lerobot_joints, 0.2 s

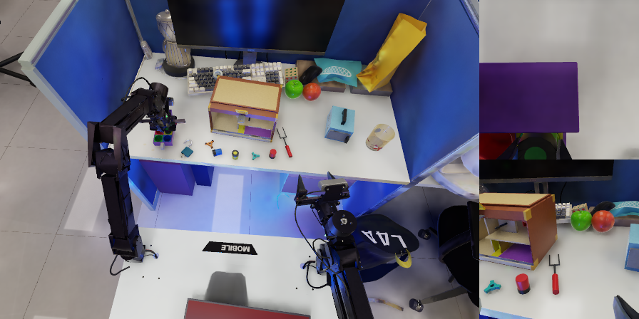R joints 10 1 0 0 -5 4, 242 -253 164, 97 23 -5, 23 -97 -6, 88. L joints -4 124 99 -50 -2 -8, 475 289 43, 25 2 -97, 8 -100 0, 26. Camera -118 -21 908, 48 1 -88, 6 -100 2
{"right_j1.pos": 9.7, "right_j2.pos": 0.9, "right_j3.pos": 0.2, "right_j4.pos": 0.1, "right_j5.pos": -4.5, "right_j6.pos": 3.6, "right_grip.pos": 100, "left_j1.pos": -4.3, "left_j2.pos": 123.6, "left_j3.pos": 99.1, "left_j4.pos": -50.3, "left_j5.pos": -1.9, "left_j6.pos": -7.6, "left_grip.pos": 30}

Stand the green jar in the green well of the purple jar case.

{"right_j1.pos": 9.7, "right_j2.pos": 0.9, "right_j3.pos": 0.2, "right_j4.pos": 0.1, "right_j5.pos": -4.5, "right_j6.pos": 3.6, "right_grip.pos": 100, "left_j1.pos": -3.6, "left_j2.pos": 120.3, "left_j3.pos": 100.5, "left_j4.pos": -54.7, "left_j5.pos": -1.5, "left_j6.pos": -6.7, "left_grip.pos": 17}
